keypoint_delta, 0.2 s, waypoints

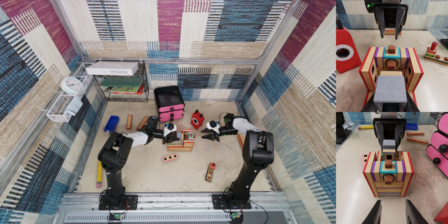R 226 782 449, -93 38 1, 1 -1 100, 35. L 63 798 441, 96 28 -1, 0 -2 -100, 31. Camera 911, 1 78 63, 100 -1 0

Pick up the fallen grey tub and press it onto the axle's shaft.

R498505499502499499501503490 L500500501500500531499499469
